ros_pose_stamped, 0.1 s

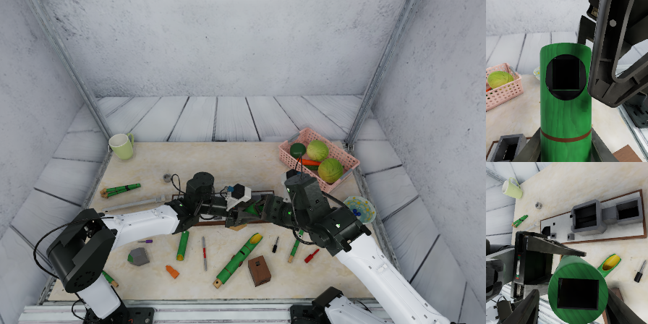R 227 -132 264, 54 51 -67, 4 -81 -58, 61. L 249 -107 214, -4 -98 -20, -100 5 -4, 39. Camera -127 -64 881, 65 0 -76, -1 -100 0
right_pose: {position: {x: 0.2268, y: -0.1315, z: 0.2644}, orientation: {x: -0.912, y: 0.070, z: -0.273, w: 0.299}}
right_gripper: {position: 0.0608}
left_pose: {position: {x: 0.2489, y: -0.1066, z: 0.2143}, orientation: {x: 0.524, y: -0.568, z: 0.446, w: 0.450}}
left_gripper: {position: 0.0394}

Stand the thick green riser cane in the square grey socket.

right_pose: {position: {x: 0.2266, y: -0.1362, z: 0.2639}, orientation: {x: -0.912, y: 0.087, z: -0.274, w: 0.294}}
right_gripper: {position: 0.0599}
left_gripper: {position: 0.0000}
